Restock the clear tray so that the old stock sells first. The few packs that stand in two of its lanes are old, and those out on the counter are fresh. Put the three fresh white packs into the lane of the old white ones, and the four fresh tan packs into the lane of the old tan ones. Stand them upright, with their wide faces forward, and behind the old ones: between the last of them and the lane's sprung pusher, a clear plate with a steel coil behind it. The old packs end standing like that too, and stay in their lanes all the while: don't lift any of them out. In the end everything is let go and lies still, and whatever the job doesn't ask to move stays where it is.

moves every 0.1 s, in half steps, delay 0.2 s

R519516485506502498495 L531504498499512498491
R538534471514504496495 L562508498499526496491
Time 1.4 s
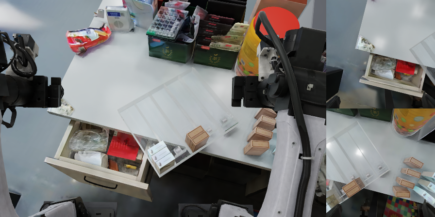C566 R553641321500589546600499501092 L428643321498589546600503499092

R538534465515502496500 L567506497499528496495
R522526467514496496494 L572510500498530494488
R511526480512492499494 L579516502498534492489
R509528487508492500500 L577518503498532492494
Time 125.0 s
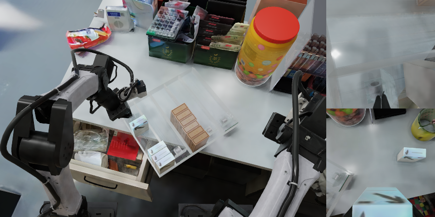C566 R578671311522584549591500458055 L471712335544590492542472414000

R430454510509470494490 L461562492493506527500
R415452508511468493490 L461562492492506525500
R416452510513468495490 L461562492492506525500
R415456508513468495490 L461562492493506527500
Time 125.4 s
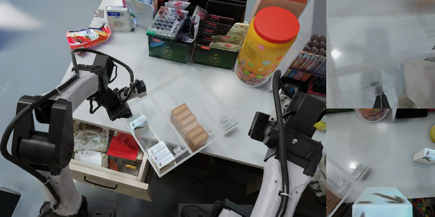C566 R567668312515584552596501472055 L471712335544590492542472414000

R417462507512470497490 L461562492493506527500
R420472509508472498490 L460562490492506525500
R420482509506474498490 L461562492492506525500
R422490510503476497490 L460562490493506527500
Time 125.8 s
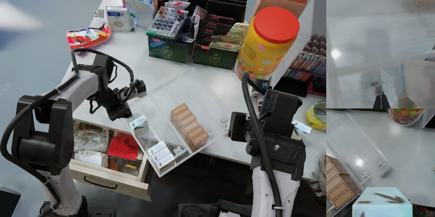C566 R551665313503582557600501493055 L471712335544590492542472414000

R423498508501476498490 L463562491493506527500
R425506505499478498490 L460562490492506525500
R425514505499476496490 L460562490492506525500
R451512502499486496490 L461562492493506527500
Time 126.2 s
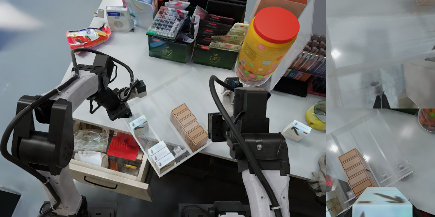C566 R536665314492583556599502512055 L471712335544590492542472414000

R451510501501486498490 L460562490493506527500
R441504503503482497490 L461562492492506525500
R424504503503476497490 L460562490492506525500
R420508502503472497490 L460562490493506527500
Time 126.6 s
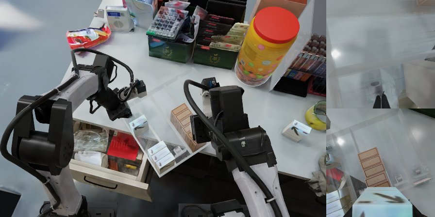C566 R523668315483583553596502527055 L471712335544590492542472414000

R420508502504472499490 L461562492493506527500
R426508503504474499490 L460562490492506525500
R426516501503476497490 L461562492492506525500
R424520501503478497490 L462562489493506527500
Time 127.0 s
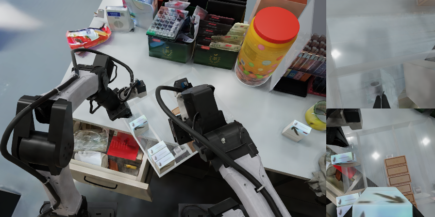C566 R511669315475583550591502542055 L471712335544590492542472414000

R424524501503480497490 L460562490493506527500
R432538501503490497490 L461562492492506525500
R442544501 L460562490492506525500
R457546501 L462562489493506527500
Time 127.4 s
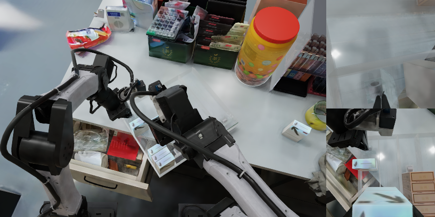C566 R497673316467582547584502554055 L471712335544590492542472414000

R469536502501506498490 L462562489493506527500
R484532502501504498490 L460562490492506525500
R492528502 L460562490492506525500
R498526501 L460562490493506527500
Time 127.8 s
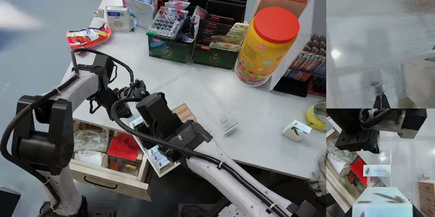C566 R488680316467582546583502556055 L471712335544590492542472414000

R498522499 L461562492493506527500
R498518499 L461562492492506525500
R496516499503498497490 L461562492492506525500
R498516499 L461562492492506525500
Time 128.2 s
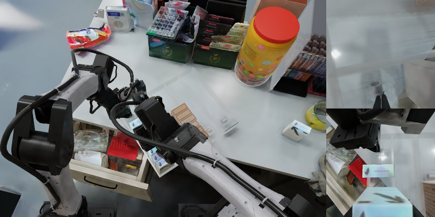C566 R488685316467582546583502555055 L471712335544590492542472414000

R498518499 L460562490493506527500
R498514499 L462562489492506525500
R498506499 L462562489492506525500
L460562490493506527500
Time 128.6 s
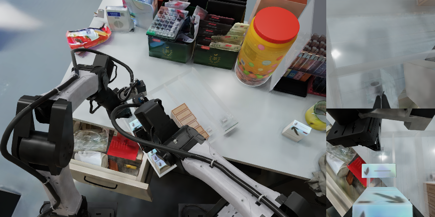C566 R487688316467582546583502556055 L471712335544590492542472414000

L462562489492506525500
L462562489492506525500
L460562490493506527500
L462562489493506527500
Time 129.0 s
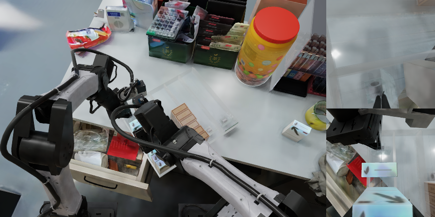C566 R487688315467583546583502556055 L471712335544590492542472414000

L462562489492506525500
L460562490492506525500
L460562490493506527500
L462562489493506527500
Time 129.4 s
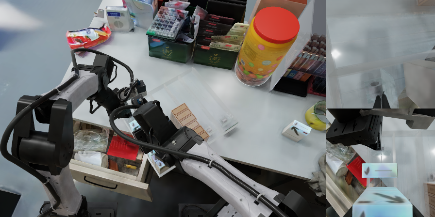C566 R487688316468582547583501556055 L471712335544590492542472414000

L462562489492506525500
R499506498 L460562490492506525500
R498512499498498499490 L460562490493506527500
R499512498 L462562489493506527500
R499516498495498495490 L462562489492506525500
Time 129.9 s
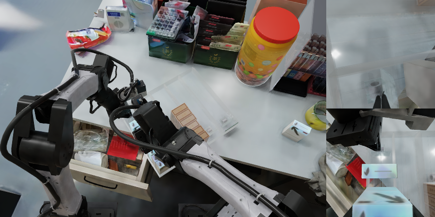C566 R487688316468582547583500556055 L471712335544590492542472414000

R499518498495498495490 L462562489492506525500
R499516498495498495490 L460562490493506527500
R499514498495498497490 L460562490493506527500
R499516498495498495490 L460562490492506525500
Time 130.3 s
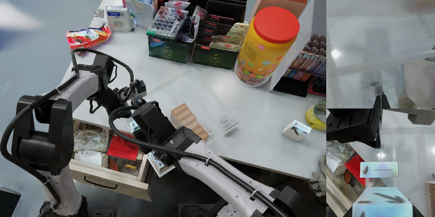C566 R487691316469584546583500556055 L471712335544590492542472414000

R499516498495498495490 L460562490492506525500
R499516498495498495490 L462562489493506527500
R499516498495498495490 L462562489493506527500
R499512498 L460562490492506525500
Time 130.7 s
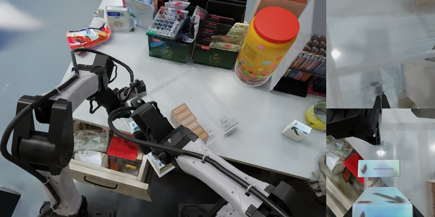C566 R487693315471585544583500556055 L471712335544590492542472414000

R499514498495498497490 L460562490492506525500
R499516498495498495490 L462562489492506525500
R499514498495498497490 L462562489493506527500
R497512503 L460562490492506525500
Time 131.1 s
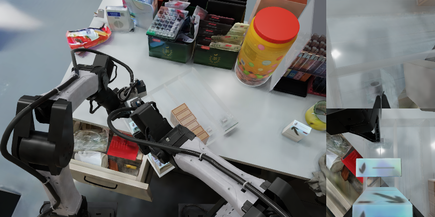C566 R487695315473586542583499556055 L471712335544590492542472414000

R492508508 L460562490492506525500
R490510509500500500490 L462562489493506527500
R490508511 L462562489492506525500
R489504513501500504490 L460562490492506525500
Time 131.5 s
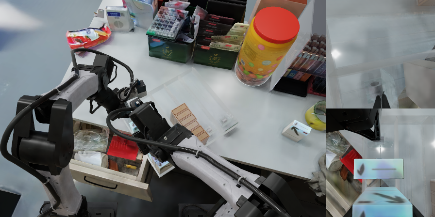C566 R487697316473587541583499556055 L471712335544590492542472414000

R491506513 L462562489493506527500
R491506513501500502490 L462562489492506525500
R491508513 L462562489492506525500
R491506513501500502490 L462562489492506525500
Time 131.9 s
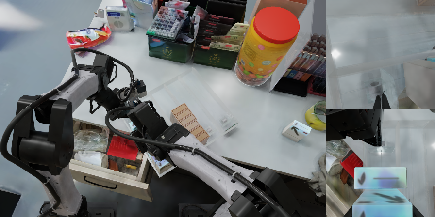C566 R485698318472586542583499556055 L471712335544590492542472414000

R492508510 L462562489493506527500
R495510505498500499490 L462562489492506525500
R501512502 L460562490492506525500
R502514501 L462562489492506525500
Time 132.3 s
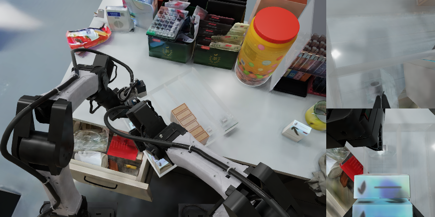C566 R484699319472586543583499556055 L471712335544590492542472414000

R502516499495500497490 L462562489492506525500
R502518499495500495490 L460562490492506525500
R500500500500500500490 L462562489492506525500
L462562489492506525500
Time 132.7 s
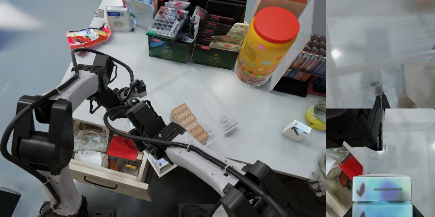C566 R484700319472586543583499556055 L471712335544590492542472414000

L460562490492506525500
L460562490492506525500
R500500500500500500519 L462562489492506525500
R500500500500500500519 L462562489492506525500
R500500500500500500513 L462562489493506527500
L462562489493506527500
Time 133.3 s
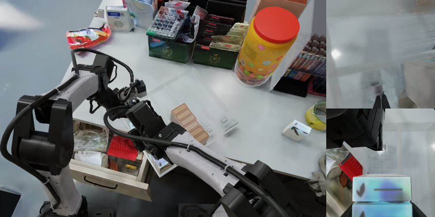C566 R484700319472586543583499556066 L471712335544590492542472413000

R494456508505500505500 L460562490492506525500
R490412517511502510500 L460562490492506525500
R514404515508502508500 L462562489492506525500
R539408515508502508500 L462562489492506525500
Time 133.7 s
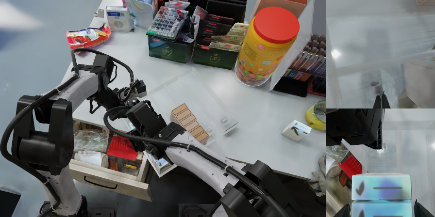C566 R484700319473587542583499556072 L471712335544590492542472413000

R552438503 L462562489492506525500
R561458505503506503500 L462562489493506527500
R566468501501508504500 L460562490493506527500
R580478498499512502500 L460562490492506525500
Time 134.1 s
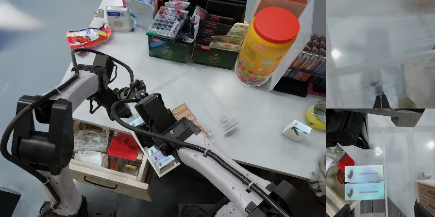C566 R491689320475586545585497553072 L471712335544590492542472413000

R556488494497506503500 L460562490492506525500
R554492492497510503500 L462562489492506525500
R561494490497516505500 L462562489492506525500
R580492491497522505500 L460562490493506527500
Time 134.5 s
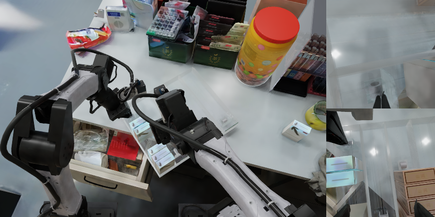C566 R503686320479585548589497545072 L471712335544590492542472413000

R554490492497514505500 L462562489492506525500
R552492495497514505500 L462562489492506525500
R562494492495518503500 L462562489492506525500
R579492494497524503500 L460562490493506527500
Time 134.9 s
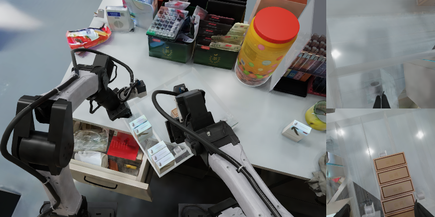C566 R515685320485586549594498534072 L471712335544590492542472413000

R554492494499516504500 L462562489492506525500
R551488499501514504500 L462562489492506525500
R559482503501518504500 L462562489492506525500
R574476507502522506500 L462562489492506525500
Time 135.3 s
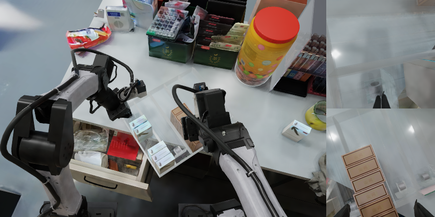C566 R526685321492586550598498521072 L471712335544590492542472413000

R552474509503516505500 L462562489492506525500
R551470512505514505500 L462562489492506525500
R558470516505516505500 L462562489492506525500
R575472518505522503500 L462562489492506525500
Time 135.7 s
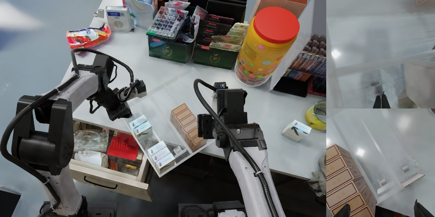C566 R538685321499587549600498507072 L471712335544590492542472413000

R554478515503514503500 L460562490493506527500
R555480512503514503500 L462562489493506527500
R563480512503518503500 L462562489492506525500
R578478513505522503500 L462562489492506525500
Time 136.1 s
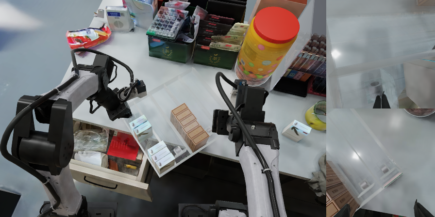C566 R550684322506587549600497493072 L471712335544590492542472413000

R557480512505516503500 L462562489492506525500
R557480514505516503500 L462562489492506525500
R566480514506518500500 L462562489492506525500
R582480514506524500500 L462562489492506525500
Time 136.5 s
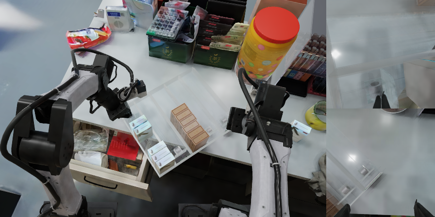C566 R561684321512588546598497480072 L471712335544590492542472413000

R559480511504516501500 L462562489492506525500
R561480513504518501500 L462562489492506525500
R571482512504522499500 L462562489493506527500
R589484510504528499500 L460562490492506525500
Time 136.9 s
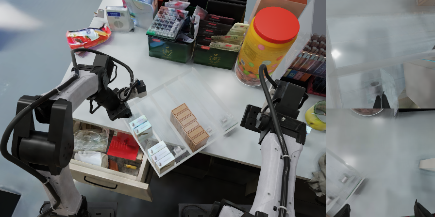C566 R572684322518588544594497467072 L471712335544590492542472413000

R593486509504526499500 L460562490492506525500
R596486510506524500500 L462562489492506525500
R596488510506522500500 L462562489493506527500
R567486511504514499500 L462562489492506525500
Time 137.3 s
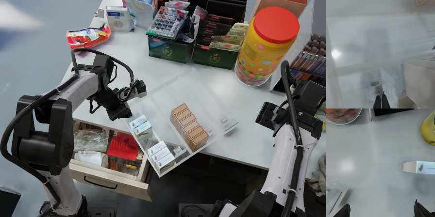C566 R585685322524588540589497454072 L471712335544590492542472413000

R565492510504506499500 L460562490492506525500
R569494511 L460562490492506525500
R574496507504498499500 L462562489492506525500
R560496509504494501500 L462562489492506525500
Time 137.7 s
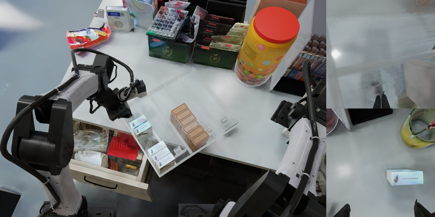C566 R597686322528588537584497446072 L471712335544590492542472413000

R539490515506492500500 L460562490492506525500
R524496514504490501500 L462562489492506525500
R516502512505492503500 L462562489493506527500
R515508511505494503500 L462562489492506525500
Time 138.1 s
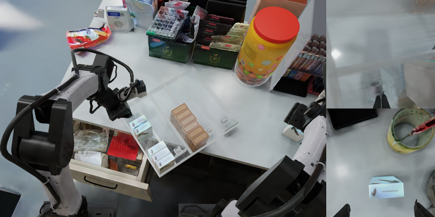C566 R606688321528589536583496445072 L471712335544590492542472413000

R514506507505494503500 L462562489492506525500
R510508506503494505500 L460562490493504527500
R507512504502494506500 L462562489492506525500
R507514504502496506500 L462562489492506525500
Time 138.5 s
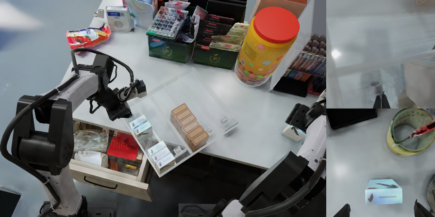C566 R607690322527589536584496447072 L471712335544590492542472413000

R509512504502496506500 L460562490492504525500
R507508502503496505500 L462562489492504525500
R505502505505496503500 L462562489492506525500
R503498505505496503500 L462562489492506525500
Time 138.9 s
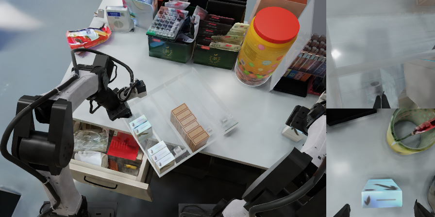C566 R608693321525590535585496447072 L471712335544590492542472413000

R501500504503496503500 L462562489492506525500
R499500504503498505500 L462562489493506527500
R501500504503498505500 L462562489492504525500
R501500504503498505500 L460562490492504525500
